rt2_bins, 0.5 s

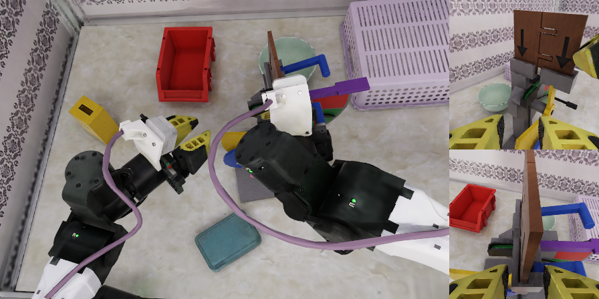R 301 13 297, 88 14 -46, 19 -98 6, 27. L 282 147 280, 72 -69 -9, -69 -72 2, 26. Camera -2 15 853, 40 14 -91, 6 -99 -13

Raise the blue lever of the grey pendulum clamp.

0 108 130 129 174 160 161 179 128 128 128 128 128 128 184
